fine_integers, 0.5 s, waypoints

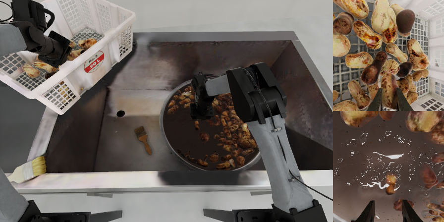R 421 -176 -218, -3 2 -100, 1 -100 -2, 38. L 552 350 70, 58 6 -81, 72 -50 48, 19. Camera 56 -4 552, 47 -2 -88, -2 -100 1
42139,-17568,-21818,-31232,-124,522,3767,55169,34971,6984,23874,13984,8079,1945

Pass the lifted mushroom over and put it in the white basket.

42526,-17993,-22859,-31502,-120,330,3848,55203,35360,5466,24053,14052,7954,1862
